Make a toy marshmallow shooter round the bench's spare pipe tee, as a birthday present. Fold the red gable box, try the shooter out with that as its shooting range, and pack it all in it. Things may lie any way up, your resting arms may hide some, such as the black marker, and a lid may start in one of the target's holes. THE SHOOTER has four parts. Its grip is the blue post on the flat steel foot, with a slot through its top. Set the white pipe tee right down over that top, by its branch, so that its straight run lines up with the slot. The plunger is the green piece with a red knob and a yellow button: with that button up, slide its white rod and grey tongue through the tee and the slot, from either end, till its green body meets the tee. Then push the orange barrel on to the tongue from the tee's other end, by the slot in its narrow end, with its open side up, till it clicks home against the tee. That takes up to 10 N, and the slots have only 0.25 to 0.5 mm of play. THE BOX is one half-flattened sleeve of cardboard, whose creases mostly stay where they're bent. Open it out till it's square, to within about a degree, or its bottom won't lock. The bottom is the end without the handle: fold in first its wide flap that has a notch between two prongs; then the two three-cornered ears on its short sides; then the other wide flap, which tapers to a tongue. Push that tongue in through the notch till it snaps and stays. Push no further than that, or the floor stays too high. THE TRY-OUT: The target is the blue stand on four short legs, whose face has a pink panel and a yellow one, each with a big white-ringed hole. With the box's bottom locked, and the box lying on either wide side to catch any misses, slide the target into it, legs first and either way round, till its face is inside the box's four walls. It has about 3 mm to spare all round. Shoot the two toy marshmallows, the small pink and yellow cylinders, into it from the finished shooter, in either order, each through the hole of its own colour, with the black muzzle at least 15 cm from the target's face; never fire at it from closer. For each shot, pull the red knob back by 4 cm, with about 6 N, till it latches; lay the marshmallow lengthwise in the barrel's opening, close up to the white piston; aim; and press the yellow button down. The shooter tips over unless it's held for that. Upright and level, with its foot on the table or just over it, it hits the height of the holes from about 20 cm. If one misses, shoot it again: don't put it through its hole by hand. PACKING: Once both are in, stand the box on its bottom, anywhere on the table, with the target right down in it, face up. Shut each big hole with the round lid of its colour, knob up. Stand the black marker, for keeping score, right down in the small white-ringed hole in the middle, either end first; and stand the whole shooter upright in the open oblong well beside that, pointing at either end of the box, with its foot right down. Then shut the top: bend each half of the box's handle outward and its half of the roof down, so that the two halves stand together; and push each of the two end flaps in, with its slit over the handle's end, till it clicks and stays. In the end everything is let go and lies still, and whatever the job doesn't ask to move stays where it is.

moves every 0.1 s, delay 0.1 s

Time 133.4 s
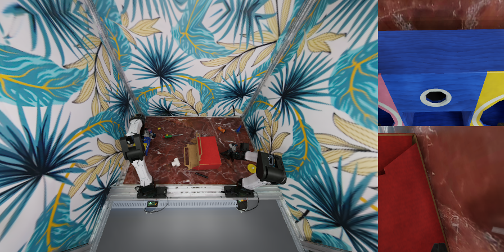C551 R572716347428558538551582473000 L401701371474597498500498400092

L497500503
L498500503
L499500503
L499500502
L499500502
L499500502
L499500502
L499500502
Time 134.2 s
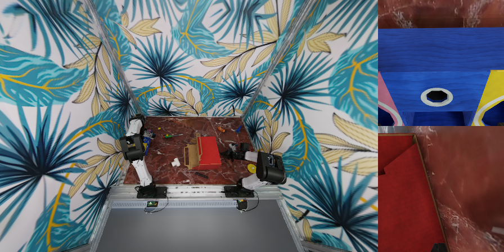C551 R572716347428558538551582473000 L401701371474597499500499400092

hold
hold
L499504501
L498507501
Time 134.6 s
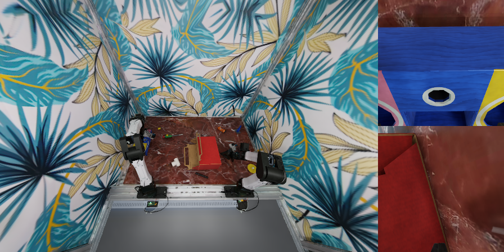C551 R572716347428558538551582473000 L401701372474597499500499400092

L498509501
L498510502
L498507503
L498507503
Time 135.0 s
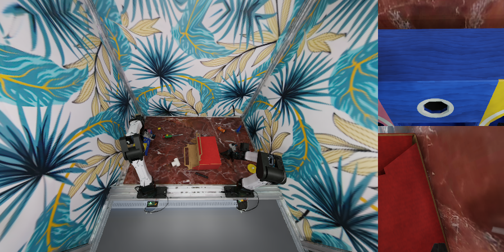C551 R572716347428558538551582473000 L400704371474597499500500400092

L498508503
L499510502
L499511501
L498512501
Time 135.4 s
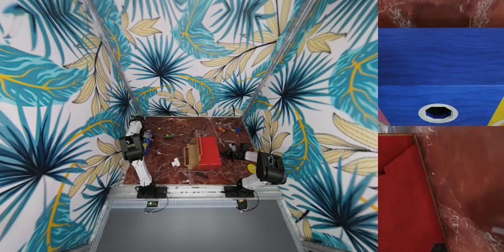C551 R572716347428558538551582473000 L399705372474597501500501400092

L498512501
L499511501
L500509501
L501508501
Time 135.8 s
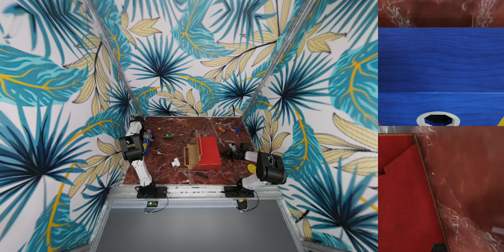C551 R572716347428558538551582473000 L398706372474596501500502400092

L501508501
L501508500
L501508500
L501508500
L501508500
L501508500
L501508500
L501508500
L501508500
L501507500
L501506499
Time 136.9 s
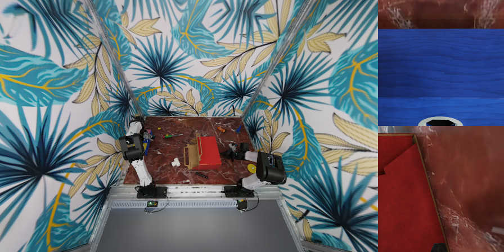C551 R572716347428558538551582473000 L398707372474597501500501400092

L501503500
hold
hold
L500501500500500500460
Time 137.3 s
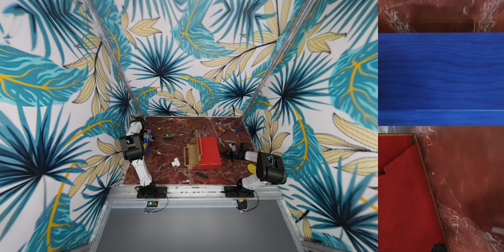C551 R572716347428558538551582473000 L399708372474597501500501400092

L500501500500500500460
L500501500500500500460
L500501500500500500460
L500501500500500500460
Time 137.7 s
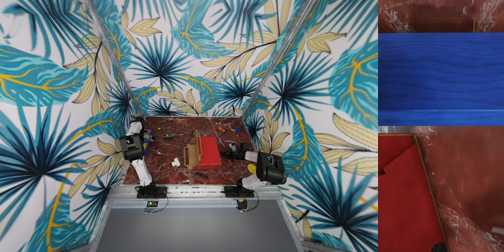C551 R572716347428558538551582473000 L399708372474597501500501400087

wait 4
L500491500
L500481500
L500472500
L500463500
L500455501
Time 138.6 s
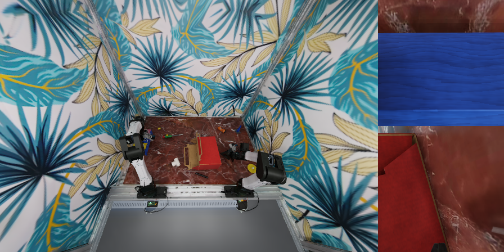C551 R572716347428558538551582473000 L399706372475597500500500400087

L501451500
L512449501504499497490
L524450502507498492490
L536456502509498488490
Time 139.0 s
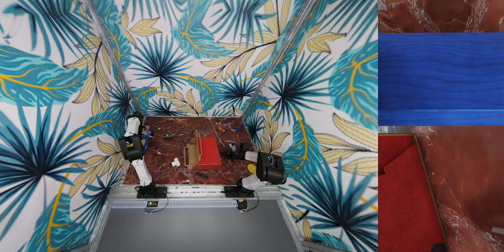C551 R572716347428558538551582473000 L399695374477597502500502400087

L544457503511496485490
L536462503511497489490
L537458504513496488490
L539456504514495487490
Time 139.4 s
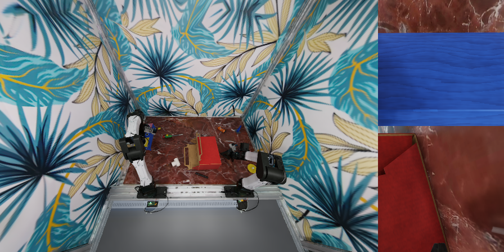C551 R572716347428558538551582473000 L410691375490599505502505400087

L545454504515495484490
L548453504516495483490
L552453504515496481490
L552455501514496480490
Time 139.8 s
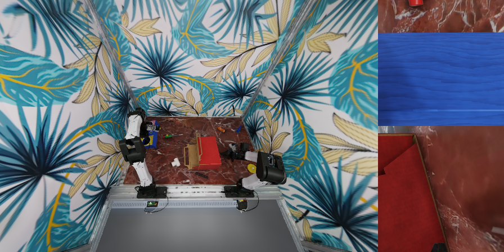C551 R572716347428558538551582473000 L420684376503599514506514401087

L553458499512496478490
L553459496511497478490
L553458495511497477490
L553457494511498477490
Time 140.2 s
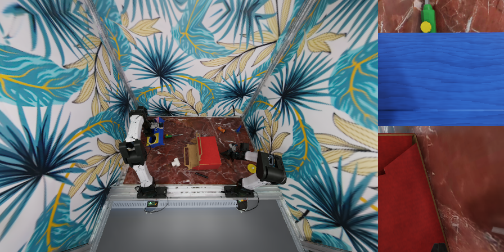C551 R572716347428558538551582473000 L434678376520596521512519403087

L552455492510498476490
L552454492510499476490
L552453491509499475490
L552453490509500475490
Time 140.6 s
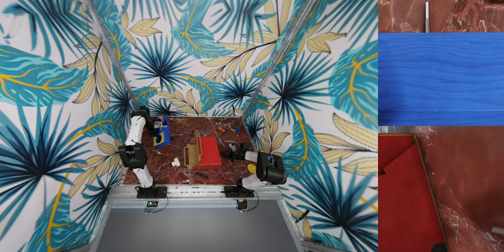C551 R572716347428558538551582473000 L447672373538589524517519403087

L551454489508501474490
L550454487508502474490
L548455486507503474490
L547456485506503474490
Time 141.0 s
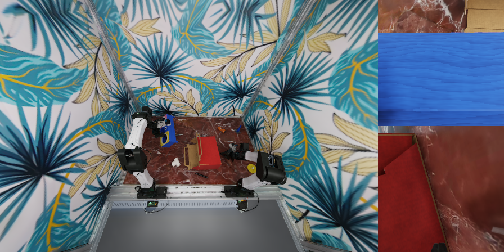C551 R572716347428558538551582473000 L459666370555580525520517403087

L546457485506504473490
L545459484505505473490
L543463484505506473490
L542465484505507473490
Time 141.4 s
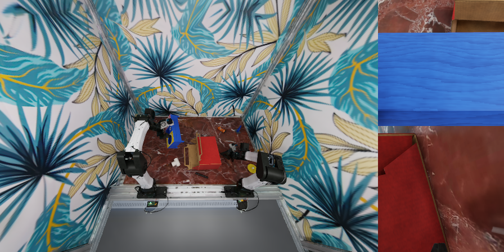C551 R572716347428558538551582473000 L470662366570568522521511403087

L540470484505507474490
L538474484505508474490
L536483483505509474490
L533490483505509474490
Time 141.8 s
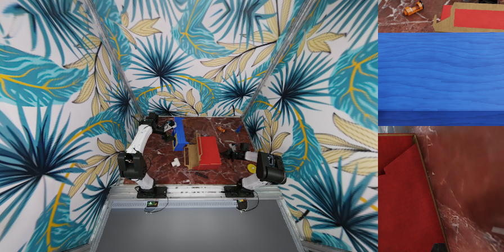C551 R572716347428558538551582473000 L479664361583554516518503402087

L528498484505509476490
L524500486506509479490
L518489491509507483490
L515492491510507484490
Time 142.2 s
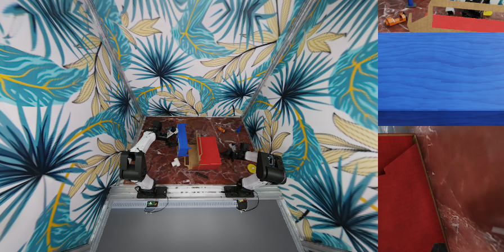C551 R572716347428558538551582473000 L485675356590542509513494401087

L514498490509506485490
L512495490508506487490
L511496490508506489490
L510496492509505489490
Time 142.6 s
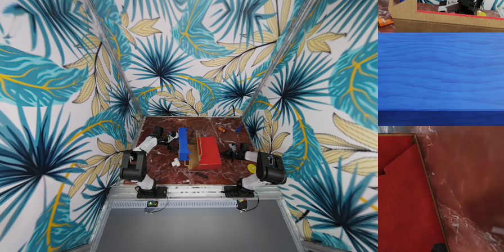C551 R572716347428558538551582473000 L487683352593536508511493401087

L508503488508505490490
L508506486506505491490
L508494493507505491490
L508492495507505491490
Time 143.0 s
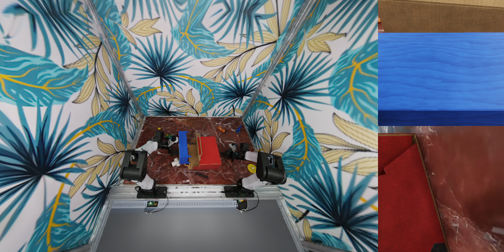C551 R572716347428558538551582473000 L488691348594533507509494401087

L507493495507504492490
L506497492505504492490
L506493494504504492490
L507490496505504492490
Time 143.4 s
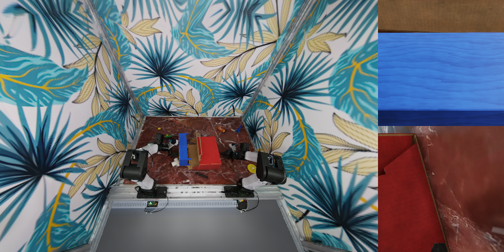C551 R572716347428558538551582473000 L488695346595532507509496400087

L507488496505504493490
L506489495505504493490
L506489495504504493490
L506490495504504493490
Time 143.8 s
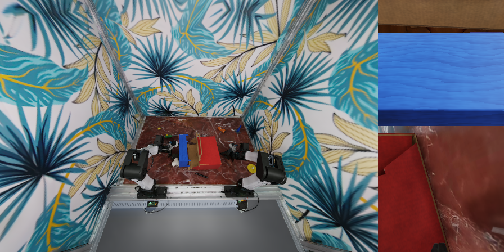C551 R572716347428558538551582473000 L488697344595531507509497400087

L506490495504504493490
L506489496503504493490
L506486498503504493490
L506484499504504493490
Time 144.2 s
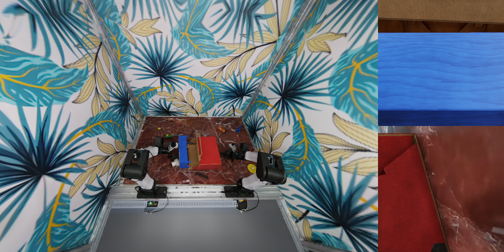C551 R572716347428558538551582473000 L488699343595531508509497400087

L506483499504504493490
L506484498503504493490
L506483498503504493490
L506483498503504493490
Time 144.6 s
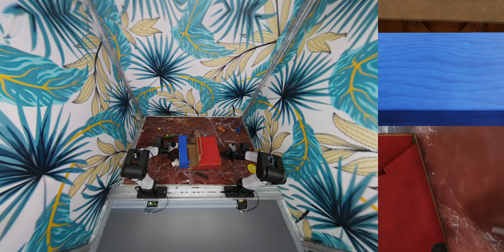C551 R572716347428558538551582473000 L488699343595531508509498400087

L506483498503504493490
L506483499503504493490
L506483498502504494490
L506483499502504494490
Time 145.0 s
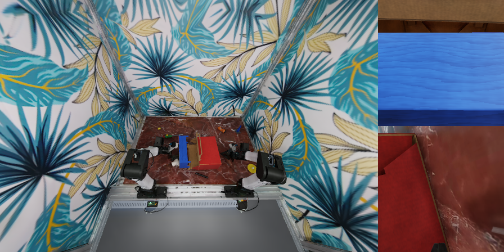C551 R572716347428558538551582473000 L488699343595531508509498400087

L506483498502504494490
L506483499503504494490
L506483499503504494490
L508489500503504495490
L511500501503504497490
L513505501503503498490
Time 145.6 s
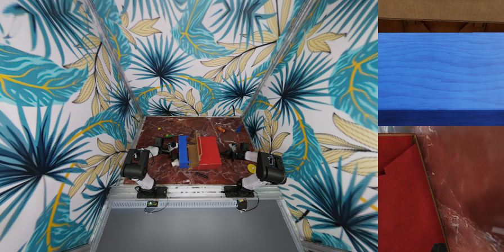C551 R572716347428558538551582473000 L488700343595531507508497400087

L510501501503503498490
L507493504505501497490
L505487507506501496490
L504487506505501496490
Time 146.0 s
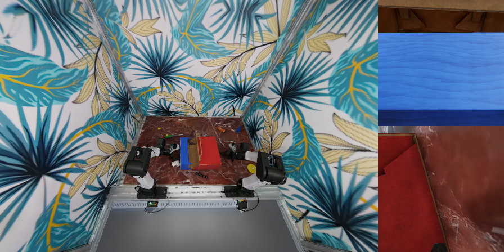C551 R572716347428558538551582473000 L490704342595531506507496400087

L504488504504502497490
L504488503504502497490
L504488503504502497490
L504489503503502497490
L504489503503502497490
L504489503503502497490
L504488503503502497490
L504488503504502497490
L504488503504502497490
L504488503504502497490
R494504499 L507493503504502497490
R489509499 L510499503504502497490
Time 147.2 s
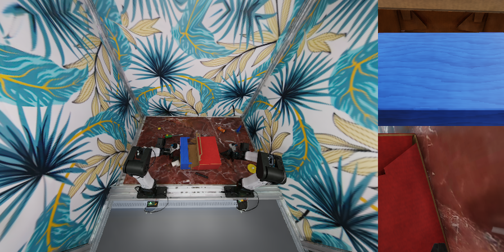C551 R572716347428558538551582473000 L490704342595531506507497400087

R485513499 L511503503503502497490
R484516496 L510505503502501497490
R488516496497501501500 L508502505503500498490
R491514497497502500500 L508499505504500498490
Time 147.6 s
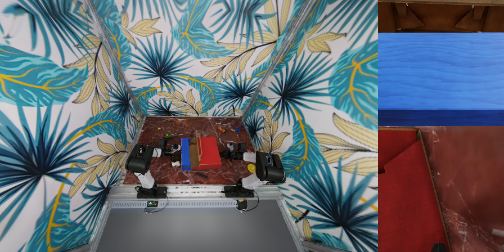C551 R568718347427556538551582476000 L492707342595530505506496400087

R492512497497502500500 L508498505504500498490
R490511495 L508499504504501498490
R493511494497501500500 L506498504503501498490
R493510494497501500500 L506499504503500498490
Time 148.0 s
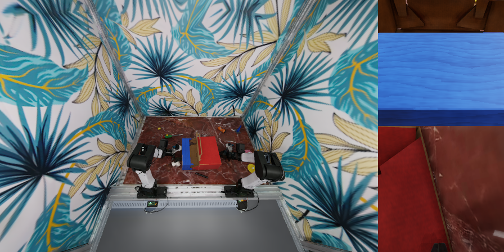C551 R565719348427556539551583476000 L494709343595530505506498400087

R493510494497502500500 L507500503
R492509493497501499500 L506500502
R495509493497501499500 L505499502
R498508495497502499500 L503499501
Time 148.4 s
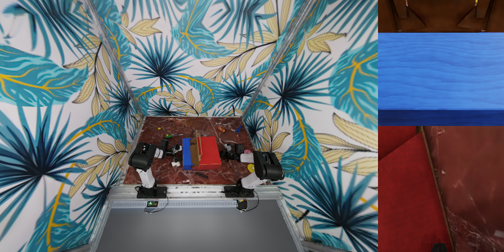C551 R563719348427556539551583476000 L495709343596528506506500400087

R500508495497502499500 L503498501
R499508494497501500500 L503498501
R499508493497501500500 L503498501
R499508493497500500500 L503498501
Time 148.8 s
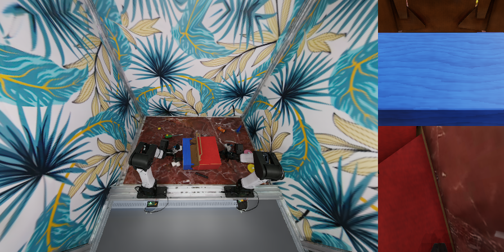C551 R563719348427556539551583476000 L495709343596528506506500400087

R499508492497500500500 L502499501
R499508492497500500500 L502498501
R499509492497500500500 L502499501
R499508492497500500500 L502499501
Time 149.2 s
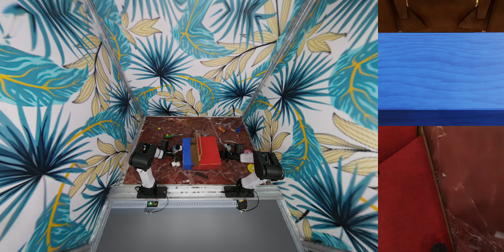C551 R563719348427556539551583476000 L495709343596528506506500400087

R499508492497500500500 L502499501
R499508492497500500500 L501498500
R499508492497500500500 L501499500
R499509492497500500500
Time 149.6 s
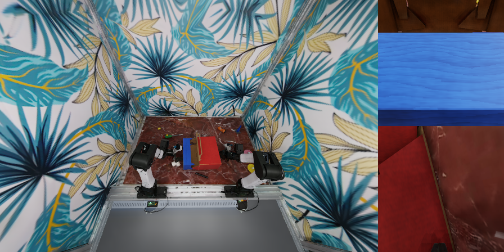C551 R563719348427556539551583476000 L495709343596528506506500400087

R499508494
R499505496
R499502498
R499502498
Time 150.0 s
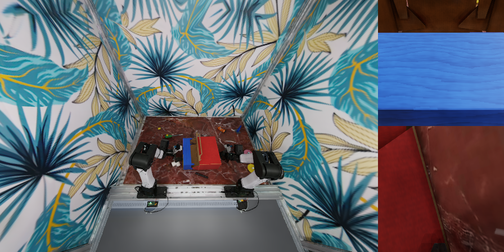C551 R563721347427557538550582474000 L495709343596528506506500400087

R499502498
R499502498
R499502498
R499502498
R499502498
R499502499
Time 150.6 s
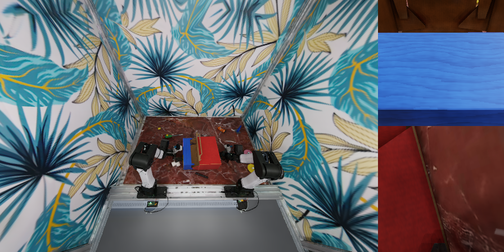C551 R563721346427557538550582474000 L496709343596528506506500400087

hold
hold
hold
hold
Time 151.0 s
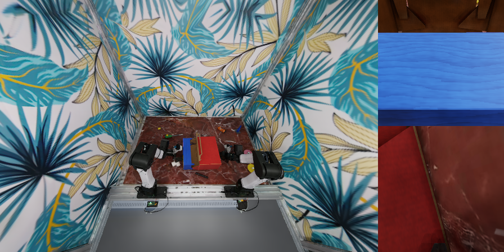C551 R563721346427557538550582474000 L496709343596528506506500400087

hold
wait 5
L501499500
L503500499500501501490
L505500499
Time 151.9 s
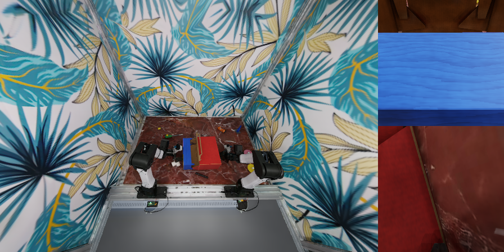C551 R563721346427557538551582474000 L496709343596528506506500400087

L508500499
L509500500
L510500502
L509500504
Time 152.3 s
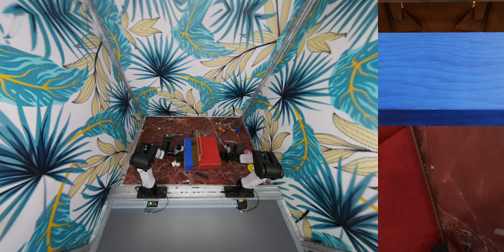C551 R563721346427557538551582474000 L498709342596529504504500400087

L509500504
L509501505
L510501506
L510501506
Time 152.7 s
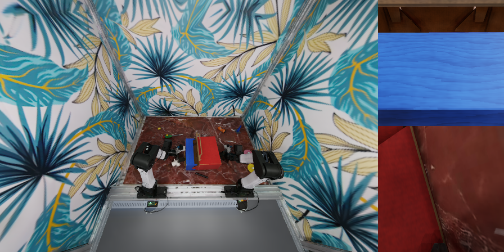C551 R563721346427557538551582474000 L501709342596529504504499400087

L510501507
L510501507
L510501507
L511500507
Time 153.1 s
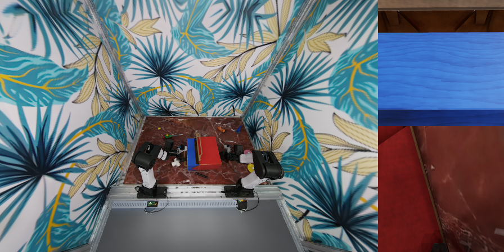C551 R563721346427557538551582474000 L504709342596529504504500400087

L511500508
L514500508
L516500508
L517501508
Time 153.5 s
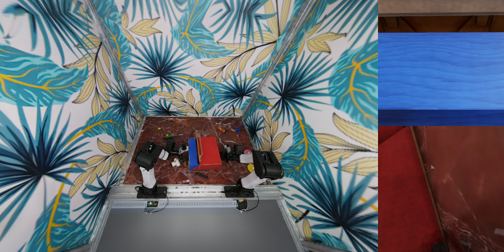C551 R563721346427557538551582474000 L508709342596529504504500400087

L518501508
L518501509
L518501509
L513501509
